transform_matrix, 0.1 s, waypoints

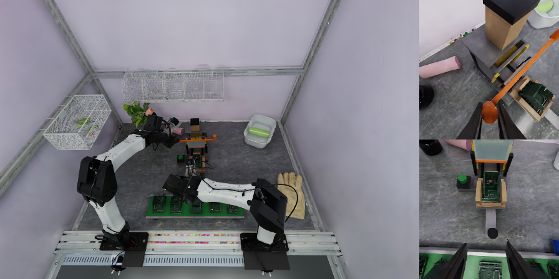R 236 8 141, 70 4 -72, 7 -100 2, 49. L 464 114 162, 51 -46 -72, -65 -76 2, 21. Camera -128 -87 884, 63 2 -77, 1 -100 -2
right matrix: 0.714 0.071 0.697 0.236 0.062 -0.997 0.039 0.008 0.698 0.015 -0.716 0.141; gripper: 0.049
left matrix: 0.561 -0.650 0.512 0.464 -0.459 -0.759 -0.461 0.114 0.689 0.024 -0.725 0.162; gripper: 0.021

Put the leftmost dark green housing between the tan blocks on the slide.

right matrix: 0.762 0.082 0.642 0.216 0.092 -0.996 0.019 0.040 0.641 0.045 -0.766 0.135; gripper: 0.064
left matrix: 0.591 -0.661 0.462 0.461 -0.514 -0.750 -0.417 0.114 0.622 0.009 -0.783 0.128; gripper: 0.042
